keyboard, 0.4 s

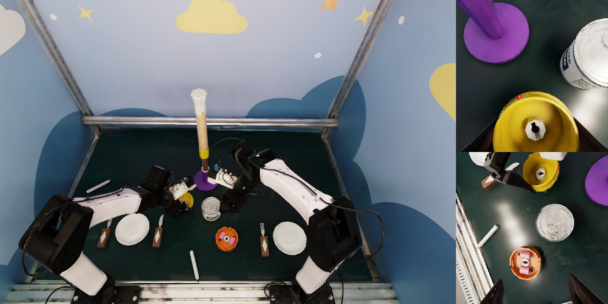R 12 726 380, -48 87 -8, 38 29 88, 68. L -154 834 440, 47 82 34, 55 3 -84, 77. Camera 885, 2 77 64, 100 -2 0

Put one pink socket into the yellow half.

R> a3 f18 s12 i7 q15 l4 L> a1 f1 s1 x10
